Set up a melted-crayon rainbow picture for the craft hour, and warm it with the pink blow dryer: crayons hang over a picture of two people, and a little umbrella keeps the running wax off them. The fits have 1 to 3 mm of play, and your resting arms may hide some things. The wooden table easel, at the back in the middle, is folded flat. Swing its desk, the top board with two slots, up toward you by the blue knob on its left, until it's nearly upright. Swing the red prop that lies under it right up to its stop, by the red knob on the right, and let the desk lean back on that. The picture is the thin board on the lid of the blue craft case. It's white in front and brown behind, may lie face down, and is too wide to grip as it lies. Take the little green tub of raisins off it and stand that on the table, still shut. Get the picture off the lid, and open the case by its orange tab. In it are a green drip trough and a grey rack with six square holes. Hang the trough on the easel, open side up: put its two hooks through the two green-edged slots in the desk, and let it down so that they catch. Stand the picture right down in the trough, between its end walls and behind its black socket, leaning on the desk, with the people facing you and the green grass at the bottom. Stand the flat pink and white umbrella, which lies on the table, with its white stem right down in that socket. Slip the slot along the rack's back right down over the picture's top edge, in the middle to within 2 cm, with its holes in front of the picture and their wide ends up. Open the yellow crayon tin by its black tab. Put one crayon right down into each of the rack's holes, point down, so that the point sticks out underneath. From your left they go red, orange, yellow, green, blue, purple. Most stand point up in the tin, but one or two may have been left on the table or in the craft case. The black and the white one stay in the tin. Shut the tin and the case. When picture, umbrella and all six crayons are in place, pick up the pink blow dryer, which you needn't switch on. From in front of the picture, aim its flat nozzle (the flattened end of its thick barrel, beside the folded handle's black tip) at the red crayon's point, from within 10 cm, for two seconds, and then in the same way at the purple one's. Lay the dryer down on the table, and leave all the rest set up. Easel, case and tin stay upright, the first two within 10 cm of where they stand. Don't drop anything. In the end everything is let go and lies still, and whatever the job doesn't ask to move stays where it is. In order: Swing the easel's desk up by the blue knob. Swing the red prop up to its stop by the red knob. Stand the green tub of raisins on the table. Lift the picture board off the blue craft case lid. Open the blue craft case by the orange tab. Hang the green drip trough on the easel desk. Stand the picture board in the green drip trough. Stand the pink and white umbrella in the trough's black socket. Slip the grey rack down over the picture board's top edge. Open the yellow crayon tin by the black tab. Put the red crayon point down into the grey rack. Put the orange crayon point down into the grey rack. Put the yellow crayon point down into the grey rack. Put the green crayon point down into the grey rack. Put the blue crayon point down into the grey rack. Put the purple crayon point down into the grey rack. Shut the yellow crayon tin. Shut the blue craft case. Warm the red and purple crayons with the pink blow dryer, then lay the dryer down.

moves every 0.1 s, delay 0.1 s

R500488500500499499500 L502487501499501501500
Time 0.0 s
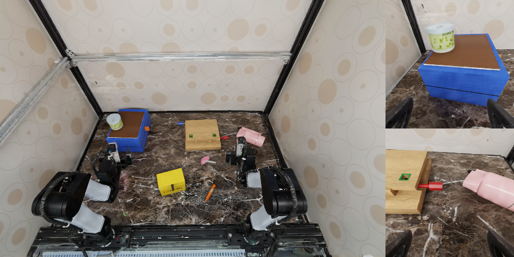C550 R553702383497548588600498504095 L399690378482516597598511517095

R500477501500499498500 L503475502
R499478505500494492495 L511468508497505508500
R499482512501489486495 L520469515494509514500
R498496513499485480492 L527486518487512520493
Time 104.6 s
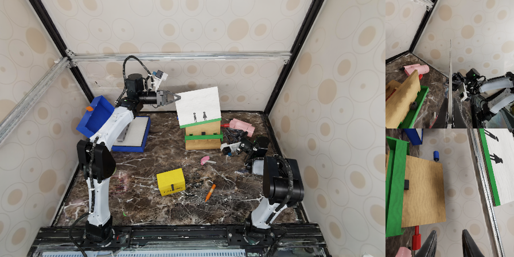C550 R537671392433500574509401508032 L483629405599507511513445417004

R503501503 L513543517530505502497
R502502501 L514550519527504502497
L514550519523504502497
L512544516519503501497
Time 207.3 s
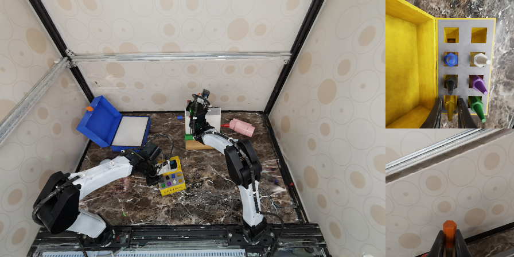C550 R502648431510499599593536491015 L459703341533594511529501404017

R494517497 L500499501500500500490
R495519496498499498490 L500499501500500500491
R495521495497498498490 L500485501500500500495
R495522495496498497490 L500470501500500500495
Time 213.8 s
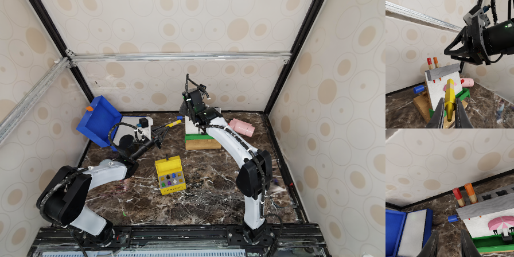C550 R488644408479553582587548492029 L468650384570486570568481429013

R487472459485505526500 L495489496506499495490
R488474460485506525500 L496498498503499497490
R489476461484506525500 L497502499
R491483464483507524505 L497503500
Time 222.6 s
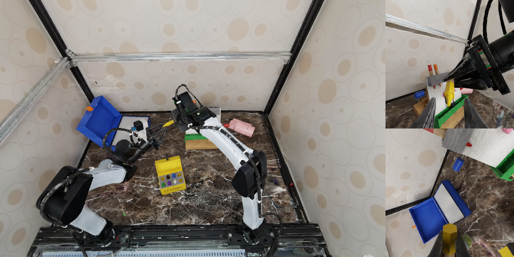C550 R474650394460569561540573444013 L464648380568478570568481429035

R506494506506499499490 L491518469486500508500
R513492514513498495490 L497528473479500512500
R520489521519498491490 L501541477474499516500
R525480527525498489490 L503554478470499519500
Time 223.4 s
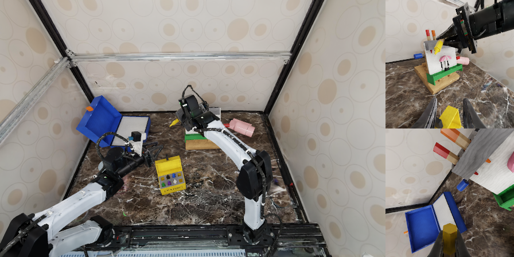C550 R481652401465560572553576462013 L461658362569514571572474435032

R531468533530502483490 L496545474475500526500
R532468533529503483490 L494544473476501526500
R533466532529505482490 L493543472478502527500
R534464532528506481490 L492542471479503527500
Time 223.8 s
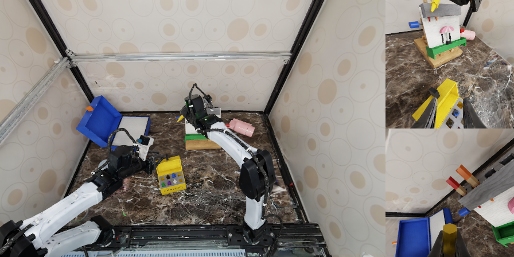C550 R488650410473548583565573479013 L462668354565543563576475439032

R534464531527507481490 L492540471480504528495
R534467531526508480490 L491540471480505528495
R535473532524509479490 L490539471482506529500
R534478532522510478490 L489538471483507529500
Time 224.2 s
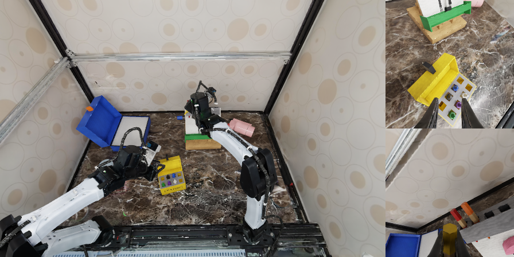C550 R496643418483532593576565492013 L462676346555566551577482439028

R533484533520511477490 L489535471484508529500
R532490533518512477490 L489533472485508528500
R525493524513510483490 L489524479489506522500
R524493521512510484490 L488522481491506520500
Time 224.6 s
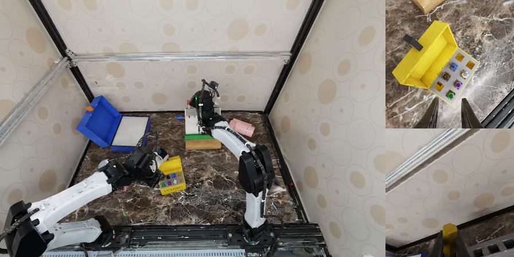C550 R503639427495518598587550496013 L462685338542584536575491434028

R523490519512510486490 L488519483492506519500
R522491519512510487490 L491517483493506518500
R519498515509508490490 L492513488494505514500
R514501510507506494490 L491508492496502510500
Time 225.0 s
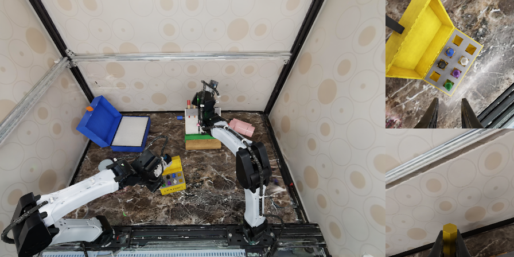C550 R508640432503510599592537493013 L461690333530591527571497430028

R511502506506505497490 L491505496498501507500
R509506505504504498490 L493504497498501506500
R509512505503504498490 L494504498498501506500
R508515505502504497490 L494504497498501505500
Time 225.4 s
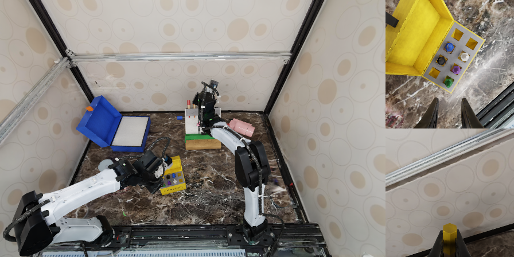C550 R509639433505506600593537494013 L460691332528592526571498429028

R508517505501504497490 L495503498499501504500
R508514504501503498490 L496503498499500503500
R508510504501503498490 L498502499
R508507503501503498490
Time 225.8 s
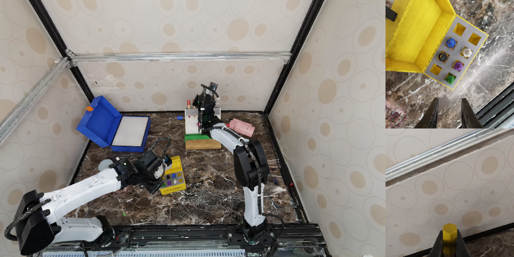C550 R509642433505506600593536493013 L458691332525593525570500429028

R508505504501503498490
R508506504501503499490
R508506504501503499490
R507506503501503499490
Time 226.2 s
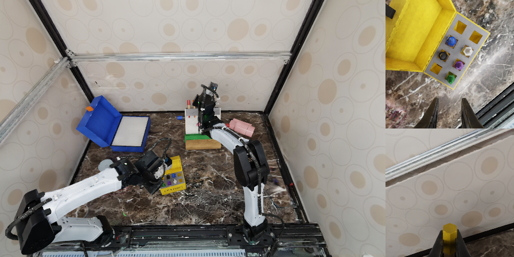C550 R509642433506505600593536493013 L458692332524594525570501429028

R505506502
R502503501
hold
hold
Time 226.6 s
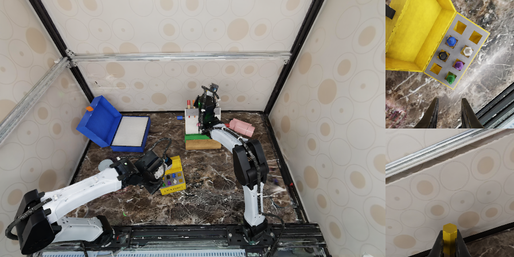C550 R511644434508505600593535491013 L458692332524594525570501429028

hold
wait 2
R496504499 L503509503
R493508498500499500490 L506519506
R492513498 L507526508
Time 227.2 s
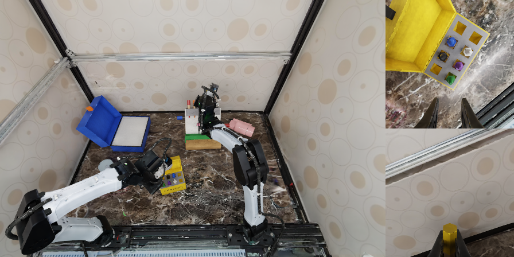C550 R511644434508504600593535491013 L459692332525594525570501429028

R492517499 L505530507
R490518499 L504528506
R489516498 L505525507
R490509497 L504518505
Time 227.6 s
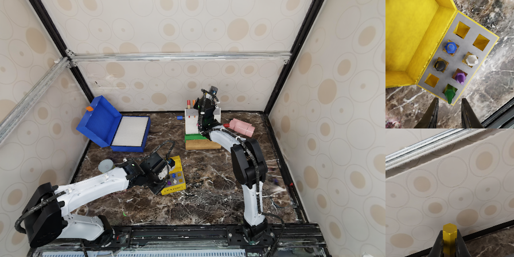C550 R511649434509505599593535490013 L460700334524594524570501429028

R492503497 L502512503
R493503498 L500507501
R494503499 L498506500
R492506498 L496507498499500501492
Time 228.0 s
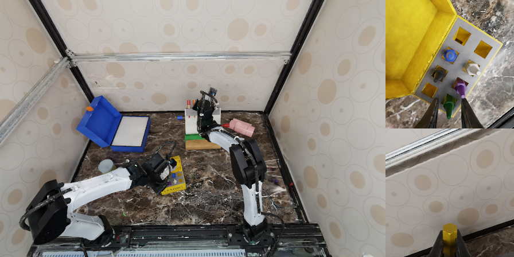C550 R510649434509504600593535490013 L462702335525593526570501429028

R492508498 L496506498499500501492
R492510498 L498504498499500501485
R493511499 L499502499500500500486
R493513498 L499501500500500500489
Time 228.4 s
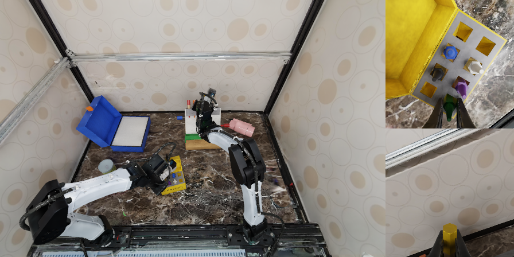C550 R509650433510503600593536490013 L461703335525594525570501429016

R494516497497498499490 L499501500500500500490
R494518496497497499490 L499487500500500500494
R494520495496497499490 L499473499500500500494
R494519496495497498490 L499458499500500500494
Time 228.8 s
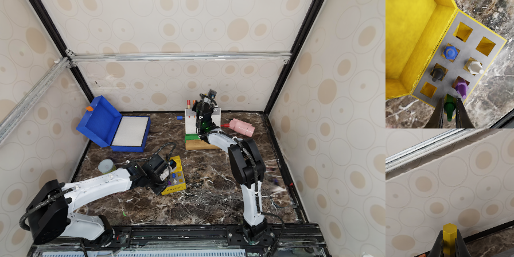C550 R509650432511499599592537490013 L461702335524594525570501429015

R494519497494497498490 L499446499
R494518498493497497490 L498456498
R494518499490496495490 L497456497
R494519501488495492490 L497457497
